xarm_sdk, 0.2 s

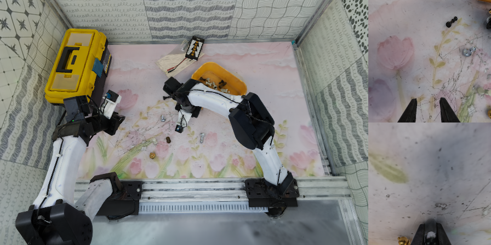R 337 5 14, 19 -9 -98, 42 91 -1, 13. L 267 285 130, 54 -32 -77, -50 -86 1, 27. Camera -36 24 838, 36 1 -93, -1 -100 -2
right.set_servo_cartesian([337.4, 4.7, 14.0, -179.6, 12.0, 155.3])
right.set_gripper_position(129)
left.set_servo_cartesian([267.3, 285.2, 130.2, 179.3, -39.2, -29.8])
left.set_gripper_position(271)

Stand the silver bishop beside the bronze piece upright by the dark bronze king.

right.set_servo_cartesian([336.6, 4.3, 29.5, -179.9, 11.8, 155.2])
right.set_gripper_position(0)
left.set_servo_cartesian([267.5, 285.2, 130.3, 179.3, -39.2, -29.8])
left.set_gripper_position(272)
